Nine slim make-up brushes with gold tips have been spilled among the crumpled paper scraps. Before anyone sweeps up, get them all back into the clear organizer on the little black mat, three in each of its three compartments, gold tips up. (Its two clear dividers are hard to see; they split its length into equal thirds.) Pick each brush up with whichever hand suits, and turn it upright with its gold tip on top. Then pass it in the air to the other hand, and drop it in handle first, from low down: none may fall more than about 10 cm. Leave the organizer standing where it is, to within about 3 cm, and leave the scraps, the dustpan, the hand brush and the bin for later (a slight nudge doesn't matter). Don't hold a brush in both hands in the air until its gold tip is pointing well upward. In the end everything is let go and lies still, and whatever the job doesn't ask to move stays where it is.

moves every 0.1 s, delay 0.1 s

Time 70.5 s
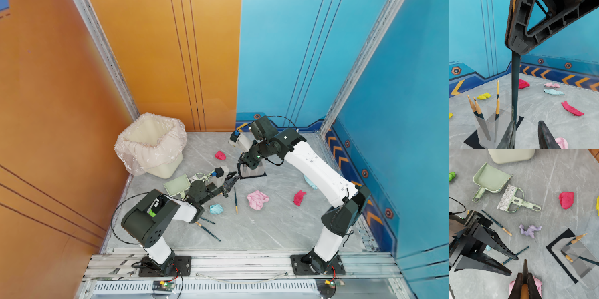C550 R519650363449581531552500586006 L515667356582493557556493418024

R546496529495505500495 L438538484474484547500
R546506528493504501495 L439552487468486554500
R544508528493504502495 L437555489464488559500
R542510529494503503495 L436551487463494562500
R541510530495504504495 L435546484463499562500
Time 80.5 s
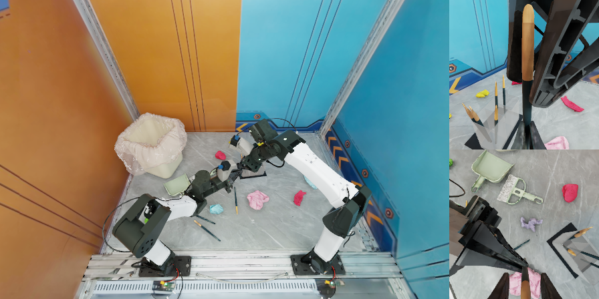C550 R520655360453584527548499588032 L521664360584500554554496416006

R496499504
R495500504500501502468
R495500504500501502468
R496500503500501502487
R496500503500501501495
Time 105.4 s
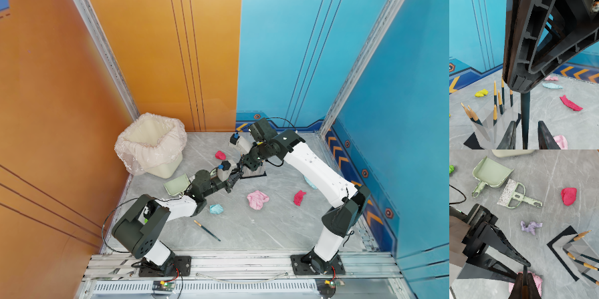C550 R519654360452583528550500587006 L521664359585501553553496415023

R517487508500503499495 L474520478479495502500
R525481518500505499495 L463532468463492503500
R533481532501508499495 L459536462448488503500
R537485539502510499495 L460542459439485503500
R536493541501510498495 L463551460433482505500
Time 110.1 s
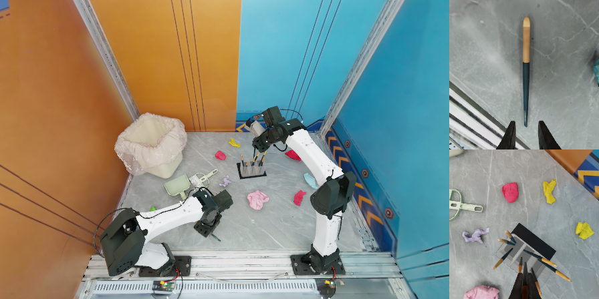C550 R537662391465584542570494571006 L486703311497600498555503583024

R499508505503500502495 L506521500
R499504507505500503495 L503527499
R498499508507499505495 L501524499
R498497508508500505495 L502520500
R499499508508500505495 L503514501501499498500
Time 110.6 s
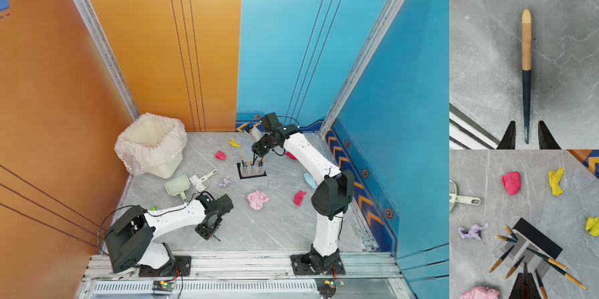C550 R537670390465585539570496572006 L487710310497600498556503583024

R499501508508500505495 L502512501
R499502508507500505495 L501510500
R499502508507500505495 L499510498500499500500
R499500508507500505495 L499507498
R499499507507500505495 L499506498
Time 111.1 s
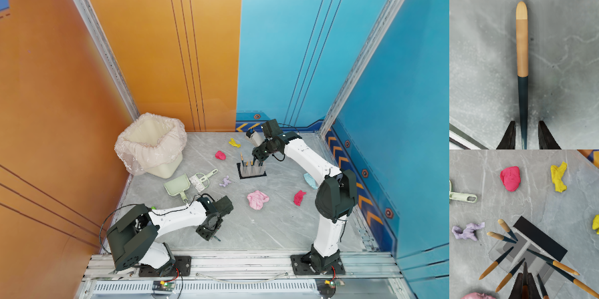C550 R538677390463584540570497571006 L487713310498600499556502583024

R499497506507500504495 L499504498
R499496506506500504495 L498504498
R499492506506500503495 L498504498
R499489507506500503495 L497504498
R499487506505500502519 L497502498499500501476
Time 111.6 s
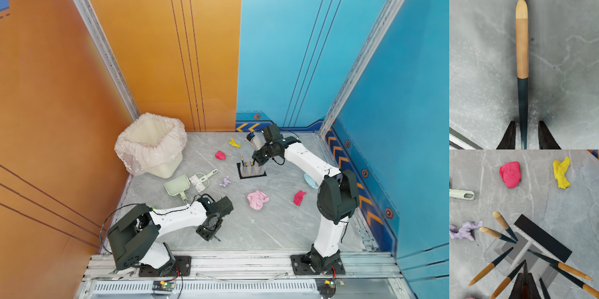C550 R538682389462583541570497572006 L487714310498600499556502583024

R499486505505500502519 L496501497499500501476
R502483500504500502515 L495493496498501502491
R504479496503500502500 L496484496498502502495
R507470485501499501500 L502464503501508495495
R509465473499498500500 L512444512505515487495
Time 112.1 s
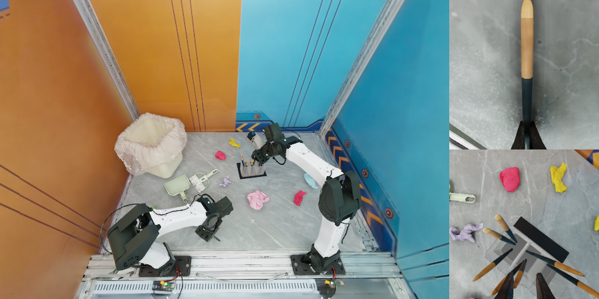C550 R538678389461581543570496571023 L486713310496600498556504583006

R505461461497496499505 L525433525514525475495
R500457454496494499505 L530433531521534470495
R493457450496491499505 L530442533528539470495
R485461446495489499500 L535446537535542471495
R480467444495487498500 L539448540542543473495
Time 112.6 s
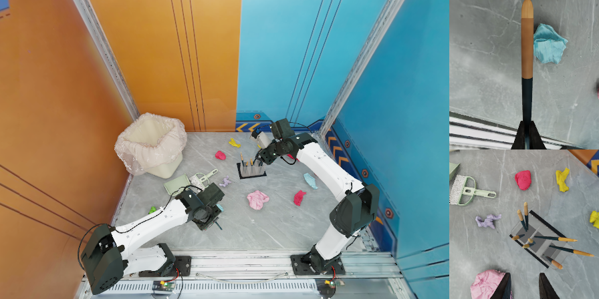C550 R540663376458582540566497575029 L492692319526595516574470561006

R479470445495486498500 L539452540548543476495
R480474451496487498500 L539452541553541479495
R483477457496488499500 L540448543558539480495
R488483469497491499500 L541443544563536482495
R491488478498494499500 L540438544568533483495
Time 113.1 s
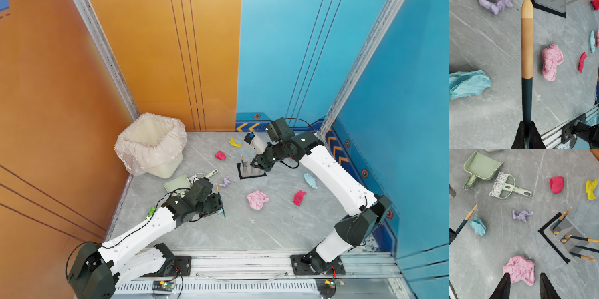C550 R532652359453583531554499584030 L499684330554576537579440509006

R495493487499496499500 L539434544571530486495
R497495492 L538432544574527487495
R499495495 L538432544574524490495
R499495496 L536432542575521491495
R498495497 L533433539568517491495
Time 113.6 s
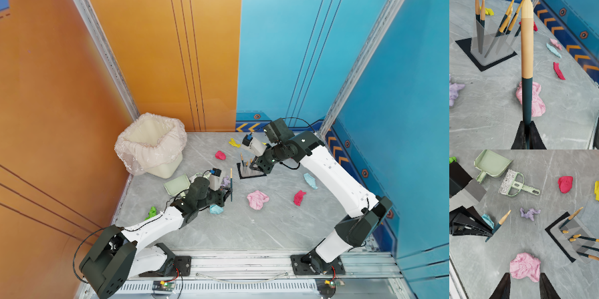C550 R530650355453584527550500586030 L511679347575539553566453441006

R498495497 L529436535562513491495
R498495497 L522441526548510491495
R499497498 L518441521539507491495
L512440514530505490495
L508446508524504491495
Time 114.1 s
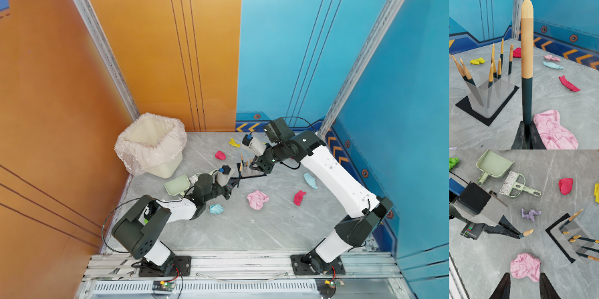C550 R529649354452584527549500587030 L519677358582517554557484419006

L505454505519504492495
L504459504516503493495
L504460504515503493495
L504461504515503492495
L504464503514502493495
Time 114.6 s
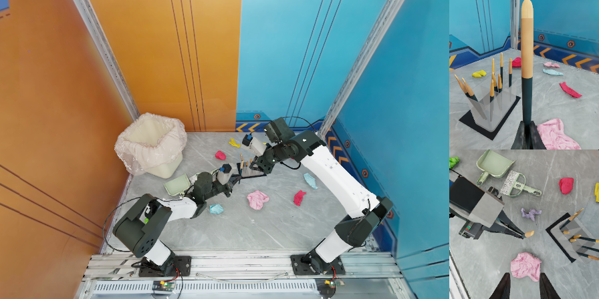C550 R530649354452584527549500587030 L520673359583512554555489417006

L502473501510502494495
L501483500506501496495
L500490500504500498495
L500495500
L500498500
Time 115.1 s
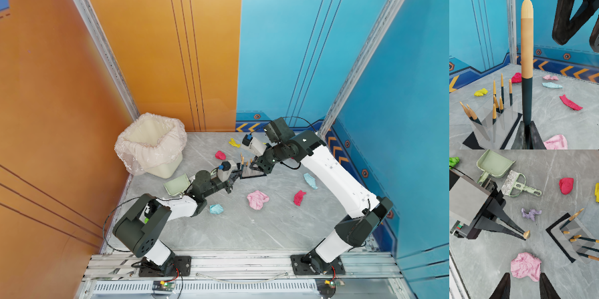C550 R530649354452584527549500587030 L521665359585501553553495415006

L500499500
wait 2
R494503505
R488507509501501501500
R481512513
R474519518
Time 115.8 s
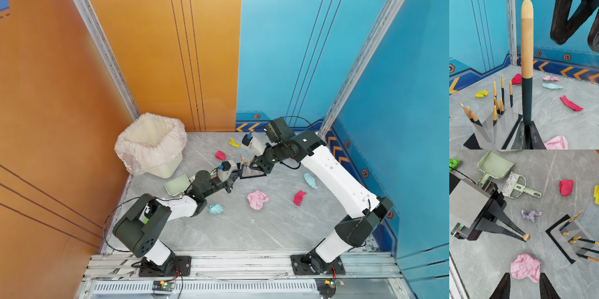C550 R528648354451583528548499587030 L521664359585500553553496415006

R474522520
R477520521499503499500
R483512518500503499500 L499502501
R488505515501503499500 L499502501
R493504511501503499500
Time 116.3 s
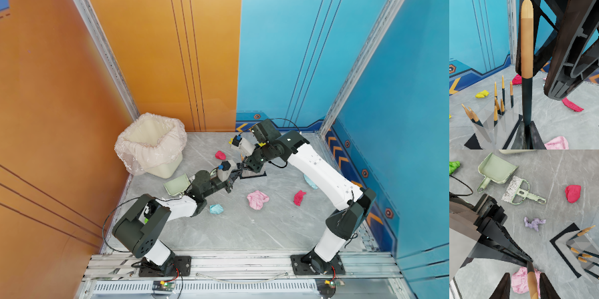C550 R521654357451583525547501588030 L521664360585500553553496415006

R496506509501503499500
R498509507500503498500
R498509507500503498500
R499509507500503498471
R499509507500503498470
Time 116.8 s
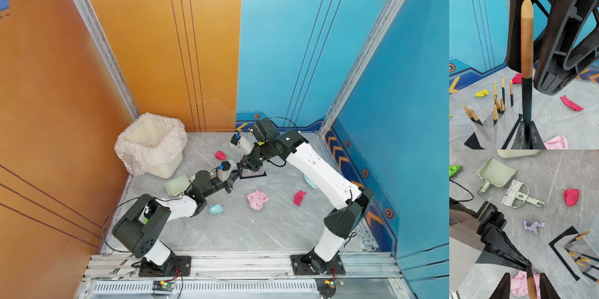C550 R519652358451583527547500588021 L521665360585501553553496415006

R499509506500502499488
R497508503498501499495
R497508503499501499495
R497507502499501500495
R498504501 L500496499501501499519
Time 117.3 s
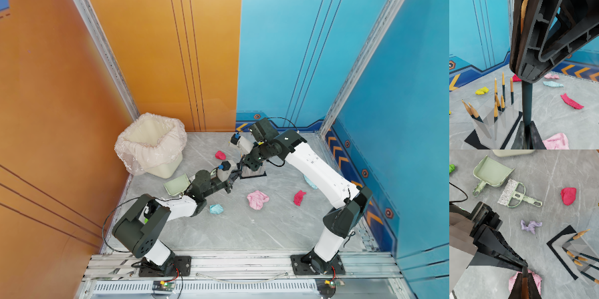C550 R519654360452583528549499587006 L521666360584503554554495416006

R499503500 L500495499501501498519
R504498499 L495498496500500499516
R511491498499500499495 L490504493498499501500
R522483507499502500495 L477514484492496507500
R532476515499503502495 L465528476485494514500
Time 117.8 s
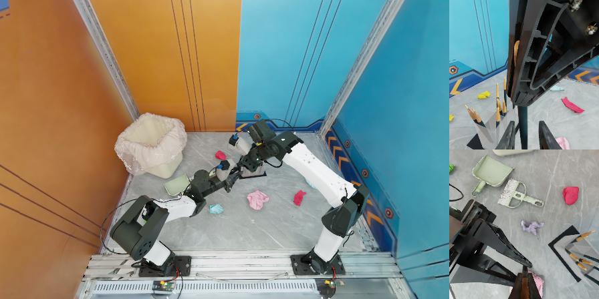C550 R518655360452584527550500587006 L520662359584499554554497416025

R542473527499505504495 L454535468476491524500
R546476530498505505495 L449539466470489532500
R544481530498505505495 L449539464467489537505
R541486529498505506495 L451536464466490540505
R540489529498504506495 L455531467469492537500
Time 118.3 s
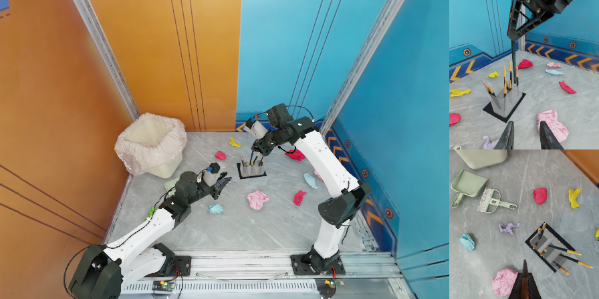C550 R534648376452581535561502579006 L506655347577521560562496422028

R539490531499504507495 L458526466472494533500
R537497533499504506495 L468526472478496525500
R534505533499503505495 L477527479483498519500
R522517522498501502495 L484530486486499514500
R512525513498499500495 L489526491490499510500
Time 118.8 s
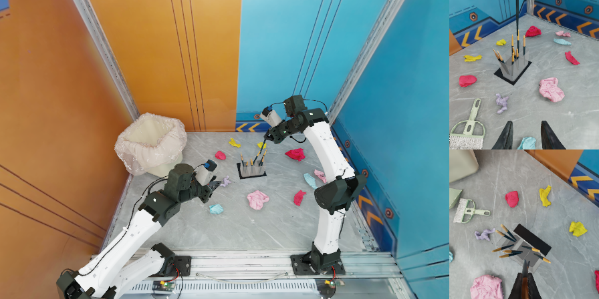C550 R549650394453579539571507570006 L496653340565549559568498427029

R503524503498498499495 L493520494493500507500
R499520500499497499495 L495516496494500506500
R499509499501497499495 L495515496495500505500
R499503498502497499495 L495514497495500505500
R500496497502497499495 L497512498496500504500
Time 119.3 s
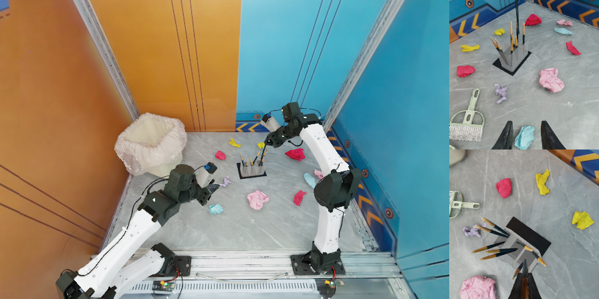C550 R551662396455582534572511569006 L494655338562554556568498427029

R501494496502497499495 L498509499497500503500
R502492496502498499495 L499506500
R502492496502498500495 L499503500
R502492496502498500495
R502492496502498500495
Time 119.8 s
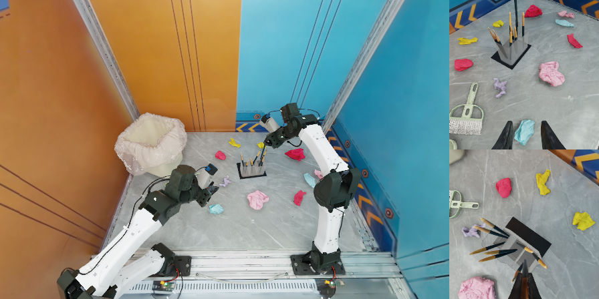C550 R550663396455582535571510569006 L494658338561558555568498427029

R502492496
R502493496
R502493496
R502493496
R502493496
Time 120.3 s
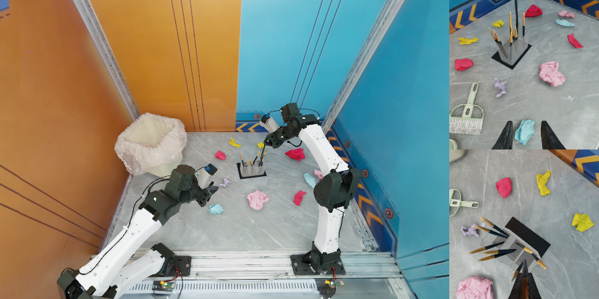C550 R550663396455582535570509571006 L494658338561558555568498427029

R501494496
R500497496
R499500498
R499502499
R499502499
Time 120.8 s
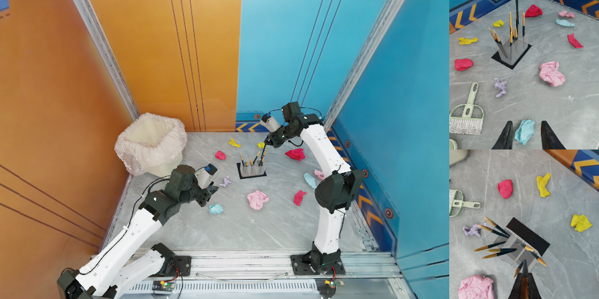C550 R550661395455582536570508571006 L494658338561558555568498427029

R500502500
hold
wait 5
R500504502
R500506503501500500495
R500510503
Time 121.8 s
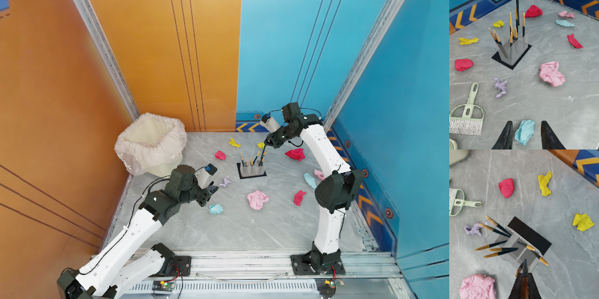C550 R550662395454582534570509571006 L494658338561558555568498427029

R500511504
R500508505505500500495
R500504507506500500495
R500503508507500501495
R499504508507500500495
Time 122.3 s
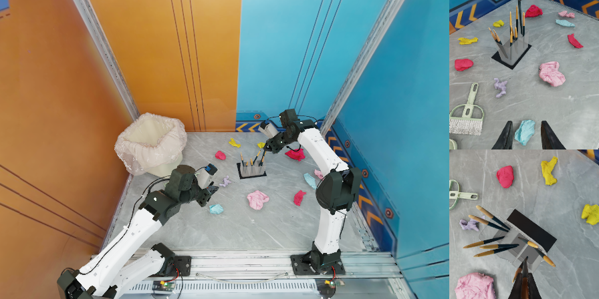C550 R551670393455584531570511571006 L494658338561558555568498427029

R500507507506500500495
R499507507506500500495
R499505508506500500495
R499504507506500500495
R500502507506500500495
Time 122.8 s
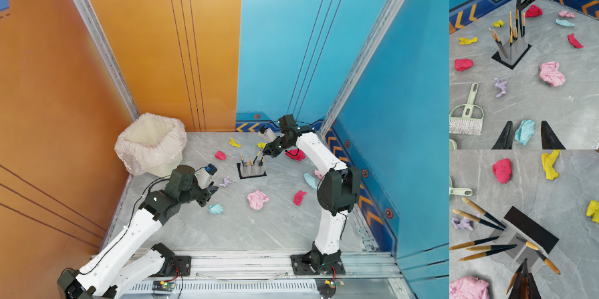C550 R551677393455584531570511571006 L494658338561558555568498427029

R500502505505500500495
R500497506505500500495
R499493506505500500495
R499490506505500500519
R499490504504500499519
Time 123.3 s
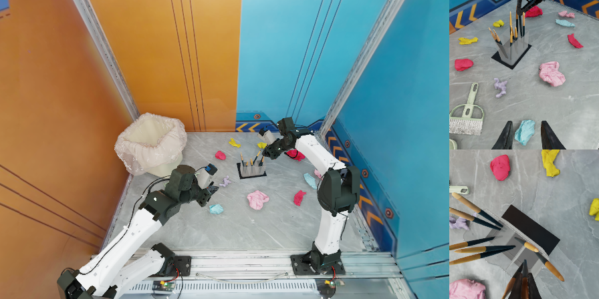C550 R551681393455584531570511571006 L494658338561558555568498427029

R502487501504499499515
R506483498503499499500
R515473491503499499500
R522464484503499499500
R531457480504499500500
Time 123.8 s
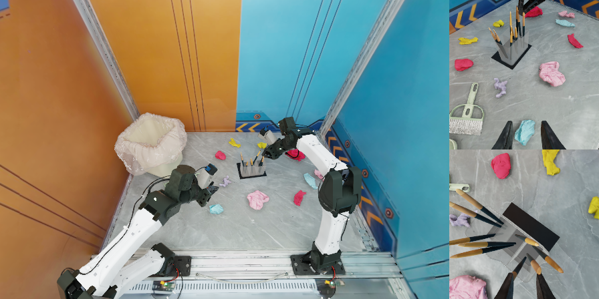C550 R553678392455584531570511571024 L494658338561558555568498427029

R535456476504498500500
R534465477503498500500
R531475478502498500500
R521485484
R514492488
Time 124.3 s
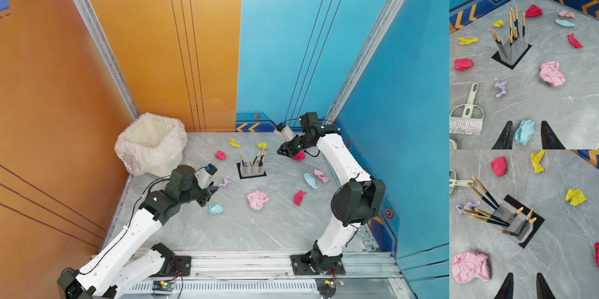C550 R567665385456582536571508570024 L494658338561558555568498427029

R506498491
R502500494
R499499496
R500499497
R500499497
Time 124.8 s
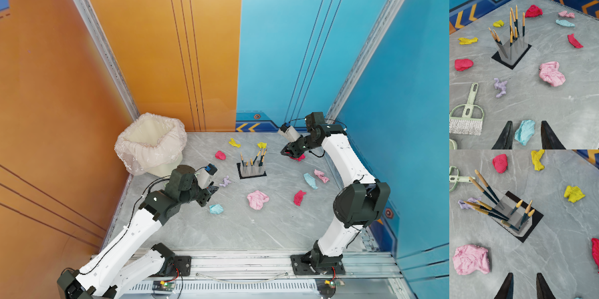C550 R569664383455582535570508571024 L494658338561558555568498427029

R500499498
R500498498
R500498499
R500498499
R500498500
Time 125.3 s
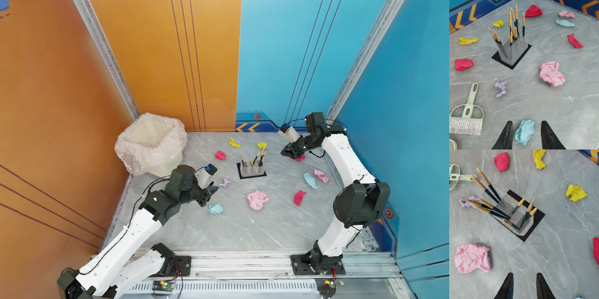C550 R569664382455583534569509572024 L494658338561558555568498427029

R500498500
hold
hold
hold
hold
hold
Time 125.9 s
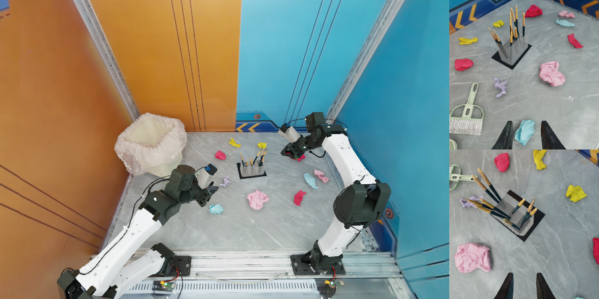C550 R569663382455582534569508572024 L494658338561558555568498427029

hold
hold
hold
hold
hold
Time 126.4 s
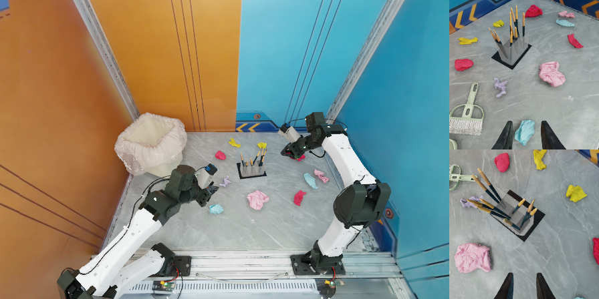C550 R569663382455582534569508572024 L494658338561558555568498427029

hold
hold
hold
hold
hold
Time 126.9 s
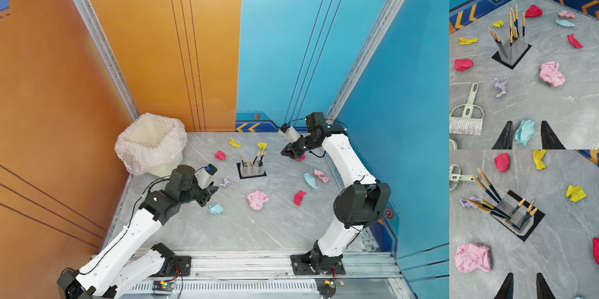C550 R569663382455582534569508572024 L494658338561558555568498427029

done
